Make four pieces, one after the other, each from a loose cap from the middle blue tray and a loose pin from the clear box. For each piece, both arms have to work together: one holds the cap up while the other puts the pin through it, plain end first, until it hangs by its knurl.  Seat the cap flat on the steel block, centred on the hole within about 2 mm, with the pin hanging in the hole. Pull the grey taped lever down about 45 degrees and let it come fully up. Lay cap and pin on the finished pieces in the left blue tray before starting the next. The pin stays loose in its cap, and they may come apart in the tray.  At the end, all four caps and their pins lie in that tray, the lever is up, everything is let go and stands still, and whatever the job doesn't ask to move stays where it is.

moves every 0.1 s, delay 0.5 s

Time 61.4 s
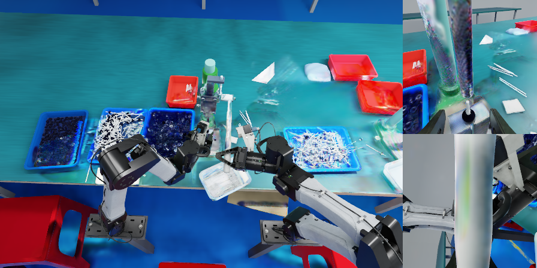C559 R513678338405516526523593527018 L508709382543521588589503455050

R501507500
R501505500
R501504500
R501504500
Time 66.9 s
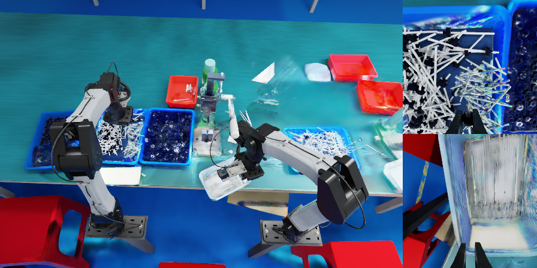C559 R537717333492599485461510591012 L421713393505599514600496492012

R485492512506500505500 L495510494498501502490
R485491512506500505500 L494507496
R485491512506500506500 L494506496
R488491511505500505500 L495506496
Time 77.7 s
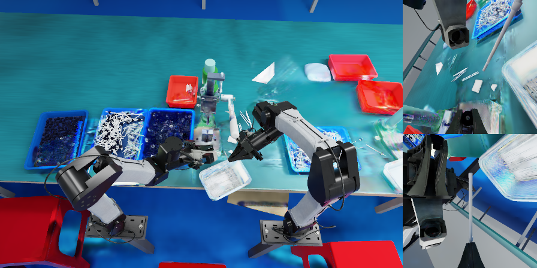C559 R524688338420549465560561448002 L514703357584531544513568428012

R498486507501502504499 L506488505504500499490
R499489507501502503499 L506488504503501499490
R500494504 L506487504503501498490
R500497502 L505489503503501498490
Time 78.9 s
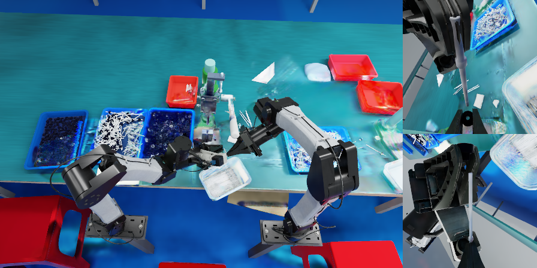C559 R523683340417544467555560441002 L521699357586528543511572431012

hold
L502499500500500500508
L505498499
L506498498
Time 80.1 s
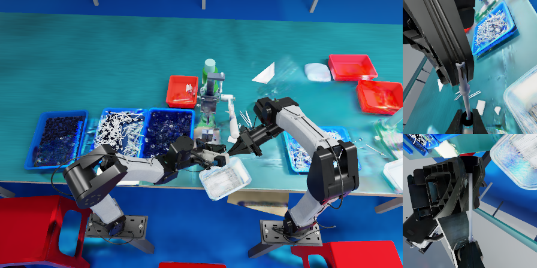C559 R523683340417544467555560441002 L523696356588525541511573432013

hold
hold
hold
hold
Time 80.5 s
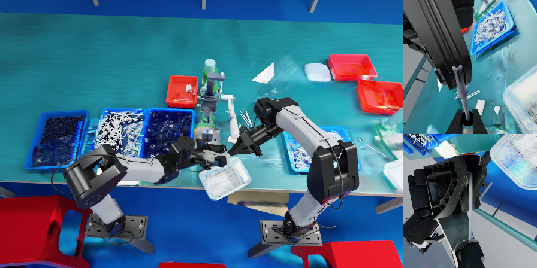C559 R523683340417544467555560441002 L524697356587527542511572432013

hold
hold
L500498499
L500497498
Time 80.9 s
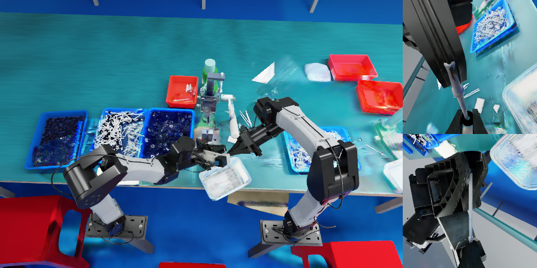C559 R523683340417544467555560441002 L523697356586528543511572432013

L500496497
L500495498
L499493498
L498493499
L498493499
L498494499
L499495499
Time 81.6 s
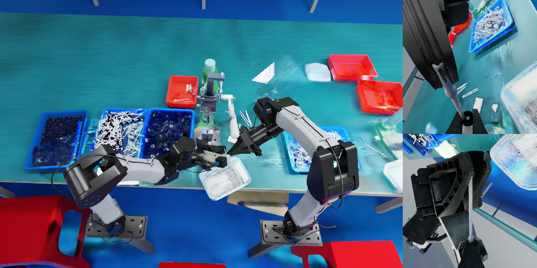C559 R523683340417544467555560441002 L524698355586528542510572431013

L499495499
L499495499
L499495499
L499496499
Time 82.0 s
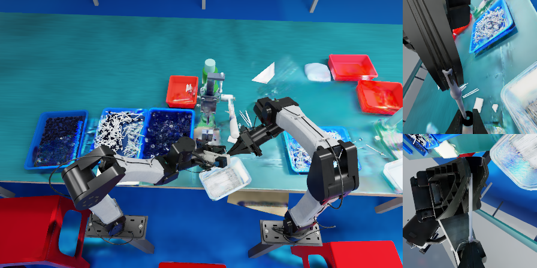C559 R523683340417544467555559441002 L523697355586528542510572431013

L500496499
L500497498
L500497498
L500497498
hold
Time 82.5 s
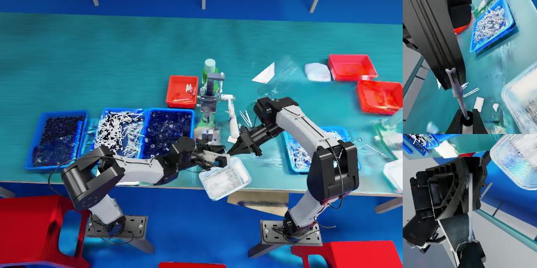C559 R523683340417544467555560441002 L523697355586528543510572432013

hold
L499503501
L499503501
L499503501
L499503501
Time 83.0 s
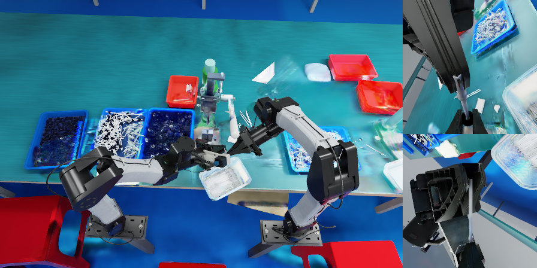C559 R523683340416544467555560441002 L523695355586527542511572432013

R500503501 L499503501499499501500
R500505503 L499503501
R499509507 L499503501498497502500
R499513511 L499503501497496503500
R499516514 L500501501497497502500
R499514516 L500497503499497501500
R500510515503500501499 L500494503500499499500
R500508513503500501499 L501493503501501497500
R501504510503500501499 L501493503502507492500
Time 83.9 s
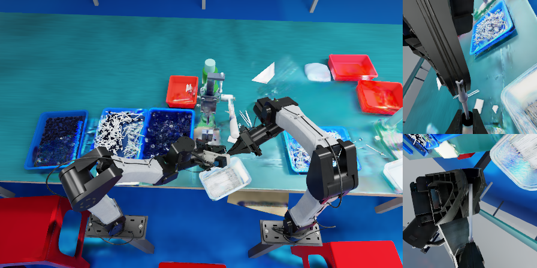C559 R523685341417544466555558440002 L523697354586530542510571430013

R501502507503500501499 L502494501504512486500
R500503503 L500501501503517484500
R500505500 L500504497502521484500
R499505499 L500504496501519488500
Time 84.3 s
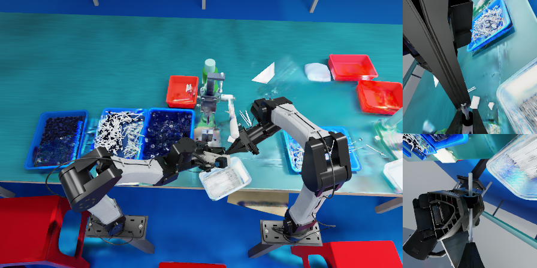C559 R522689344417544465556557440002 L523697354585531542510570429013

R499505499 L499504495500516491500
R499505499500499500515 L499503495499511495500
R500504499500499499515 L500503496499507498500
R500503499500499500510 L500503497499505500500
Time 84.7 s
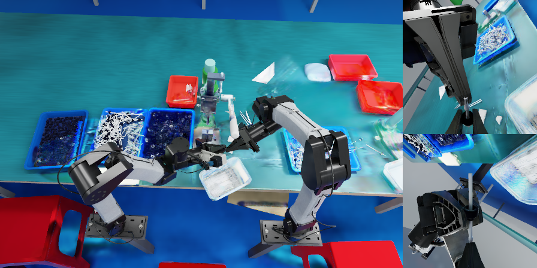C559 R523689347416544468554560441002 L524695355595509530515572432013

R499498498 L500506500498503501500
R498497498 L499506502
R498497498 L499506503
R500496499 L499506503
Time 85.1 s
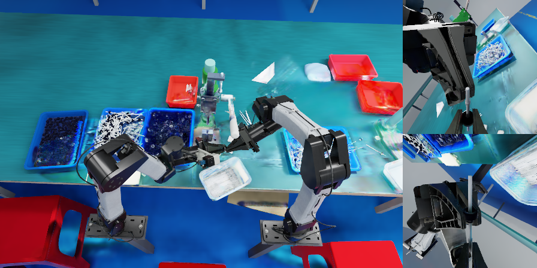C559 R523690347417545467555558441015 L524694354598502521514571431013

R501494500 L500505502
R509488503502501502500 L501503502
R517481506503502503500 L501501502
R526462505514506507500 L498502504496494499500
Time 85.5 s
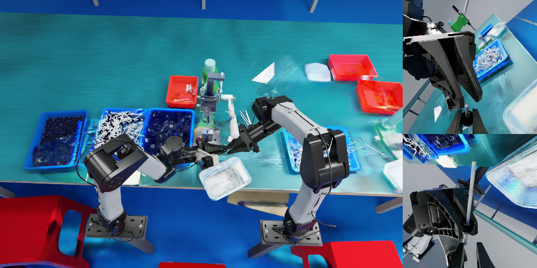C559 R523691347417545467556559441016 L523694353598502519512571430013

R532445503526510512500 L495503506492489497500
R532424491534513515540 L488506510484479493500
R530415480536515517540 L482512512477471491500
R518416479524515516519 L478518514469465489500
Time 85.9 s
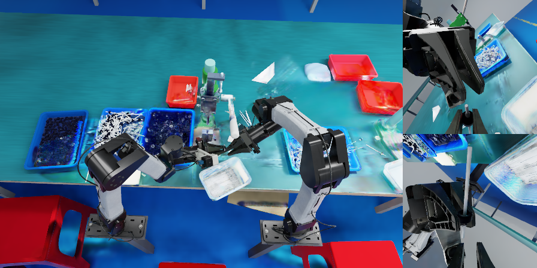C559 R526689345417544466555557440016 L524695354598503519511570430013

R507419482511514515500 L475516518467460487500
R493424488496511513500 L470512521467456485500
R485424492487511511500 L466508522467454485500
R480439493486508509500 L464503523470454483500
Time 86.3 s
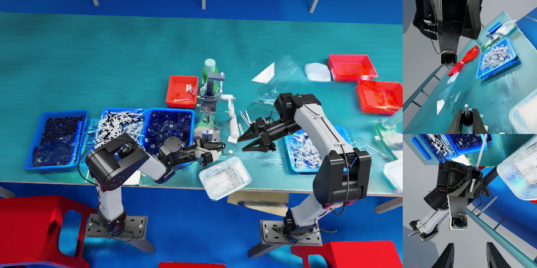C559 R536670344410542490542579456055 L521694357595499532526562426013

R479454490484506506500 L465497524474455481500
R488472490484505504500 L472494527483463482500
R496482493488505502500 L479491527490471483500
R500488495493504501500 L486493523495482488500
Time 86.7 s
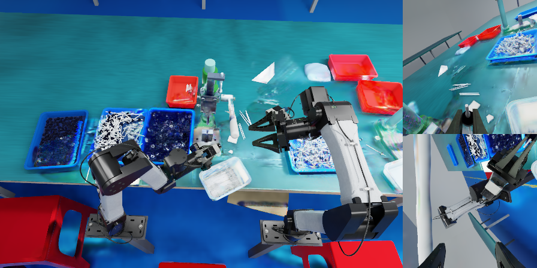C559 R535648341405532506528589463056 L517702361576513563557533425013

R501489495498502500500 L491500519498490494500
R501490495 L492504514499494498500
R501490496 L495503508500496500500
R501492497 L498497504
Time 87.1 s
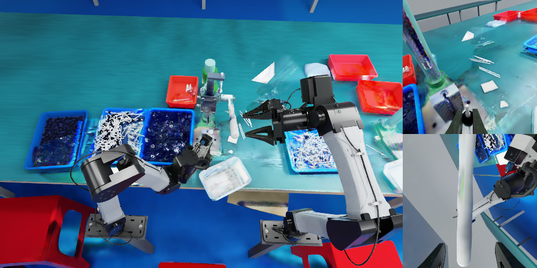C559 R530639340404527506521585451056 L510705369550524583584509446013

R501494497 L499496503
R501497498 L498497502
L498497502
L498497502
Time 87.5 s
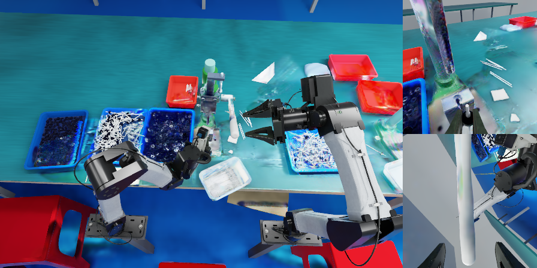C559 R529637339404527506520583448056 L508706373545525586588504453013

L498497502
L498498502
L499499501
hold
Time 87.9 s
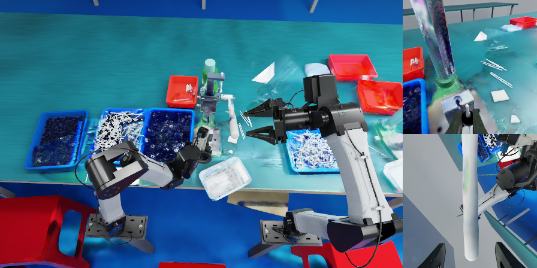C559 R530636339404527507520584449056 L508706374545525586588503453013

hold
hold
hold
R496501501 L500500502500500500490
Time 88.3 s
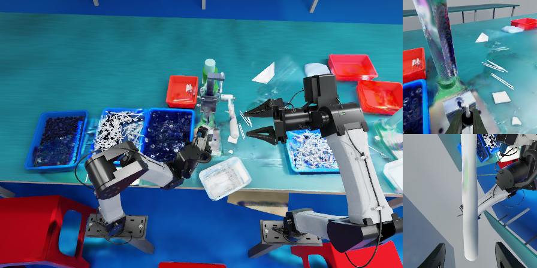C559 R530636339404527507520584449056 L508705374544524587589503454013

R491502501 L500499505
R481506500 L499499510
R474513499495502500500 L499500513
R470520500491503498500 L501501512
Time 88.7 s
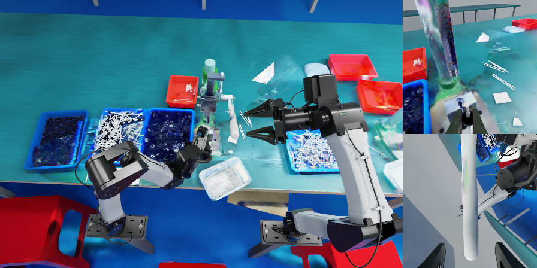C559 R530636339404527507520584449056 L508705374543524587589503455013

R470523502487504497500 L503503510499503501490
R476522505488505496500 L504505507499504501490
R482520506489506496500 L504507506499504501490
R490517507492505497500 L502508505
